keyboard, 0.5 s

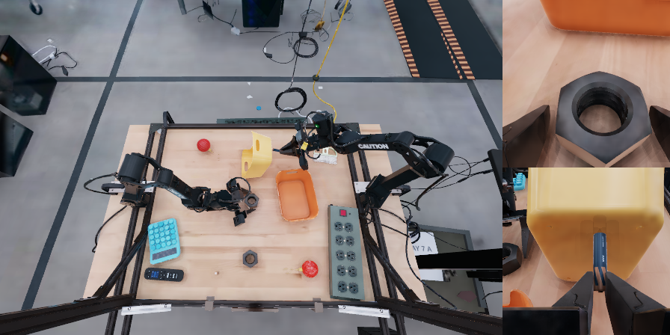R 115 789 424, -89 45 -2, -2 1 100, 9. L -14 906 254, 82 54 20, 23 1 -97, 71. Camera 924, -1 91 41, 100 1 0

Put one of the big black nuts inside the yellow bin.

R> x9 L> d3 f2 w1 x52
